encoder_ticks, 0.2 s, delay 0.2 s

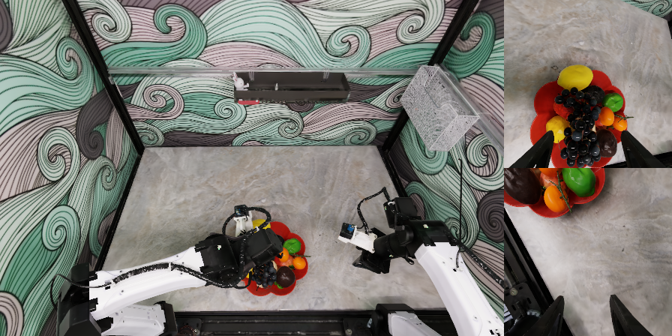R joints 0 58 50 -72 -20 -63, 172 -247 146, 17 34 -93, 91 -42 2, 51. L joints -67 73 60 -45 -29 -66, 193 47 192, 63 -24 -74, 1 -95 31, 72. Camera -119 59 883, 64 0 -76, 0 -100 0
2052,2709,2618,1229,1823,1329,51,1289,2883,2731,1531,1719,1292,72

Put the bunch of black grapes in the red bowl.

2052,2709,2618,1229,1823,1329,51,1345,2714,2655,1437,1753,1366,73
